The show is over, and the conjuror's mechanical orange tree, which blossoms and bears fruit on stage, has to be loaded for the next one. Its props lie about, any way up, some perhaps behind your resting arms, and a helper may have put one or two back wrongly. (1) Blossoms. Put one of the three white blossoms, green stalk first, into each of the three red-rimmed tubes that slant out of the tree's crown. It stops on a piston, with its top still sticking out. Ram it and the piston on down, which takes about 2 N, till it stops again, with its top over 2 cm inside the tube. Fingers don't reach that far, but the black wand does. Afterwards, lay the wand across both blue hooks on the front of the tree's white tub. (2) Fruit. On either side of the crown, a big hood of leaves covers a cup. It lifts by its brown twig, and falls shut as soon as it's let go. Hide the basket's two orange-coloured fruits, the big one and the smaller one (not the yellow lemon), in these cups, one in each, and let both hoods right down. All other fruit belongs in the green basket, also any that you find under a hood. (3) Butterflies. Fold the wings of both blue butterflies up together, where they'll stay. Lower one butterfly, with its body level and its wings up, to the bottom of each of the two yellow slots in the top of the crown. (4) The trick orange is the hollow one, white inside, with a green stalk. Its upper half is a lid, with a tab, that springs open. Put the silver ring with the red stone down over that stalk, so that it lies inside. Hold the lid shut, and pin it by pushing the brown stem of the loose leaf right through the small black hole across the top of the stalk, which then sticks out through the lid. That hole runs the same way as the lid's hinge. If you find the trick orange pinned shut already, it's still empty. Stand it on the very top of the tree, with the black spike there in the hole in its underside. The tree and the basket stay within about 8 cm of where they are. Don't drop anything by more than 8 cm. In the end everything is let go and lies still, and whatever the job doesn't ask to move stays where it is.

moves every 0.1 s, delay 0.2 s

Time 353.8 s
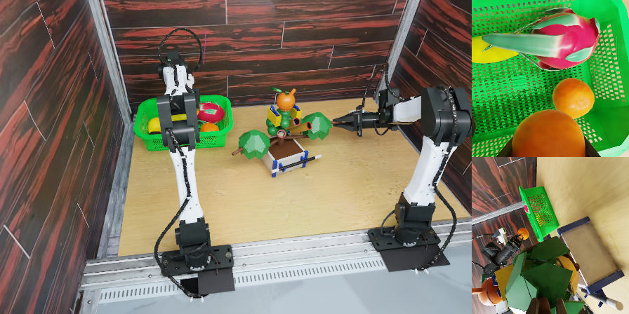C543 R588673478408528527516591461014 L462667491513586549599491490053

R500490501503501500500 L539460510519504496490
R500489501503501500500 L530462510517503497490
R500490501503501500500 L533459511518504497490
R499490501 L534460510518504496490
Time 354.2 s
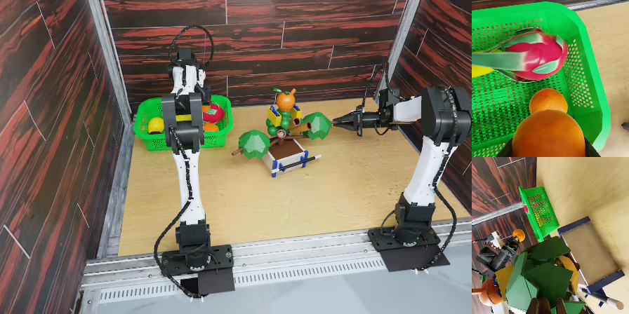C543 R588672479408528527516591461014 L473661492517581557598490485052

R499491501 L538459509519504496490
R499491501 L530462508517503496490
R500491500 L532459508518503496490
R500490500 L533458509519503496490
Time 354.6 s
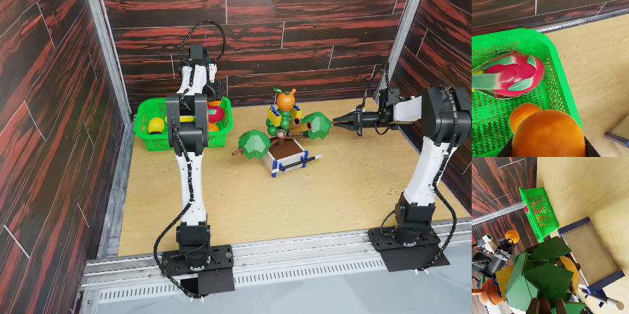C543 R588672479408528527516591462014 L484656493521574564597490480052

R500492500 L537456509520503497490
R500494500 L529460508518503497490
R500495500 L530457508519503497490
R500495500 L530456508519502497490
